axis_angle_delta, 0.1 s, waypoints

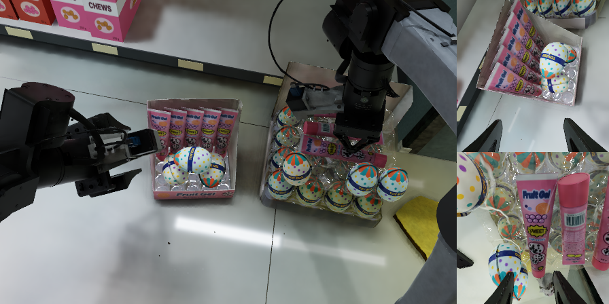R 318 -269 164, -8 -20 -98, 94 -34 -1, 41. L 293 103 152, 52 -57 -64, -85 -26 -46, 65. Camera -29 11 700, 51 -10 -86, -4 -99 10

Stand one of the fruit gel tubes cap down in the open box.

right position: 0.5 0.2 0.3; rotation: -0.35 -0.38 0.86 2.2; gripper: 4.1
left position: -0.3 -3.3 -1.8; rotation: 0.18 -0.36 -0.92 13.3; gripper: 6.4
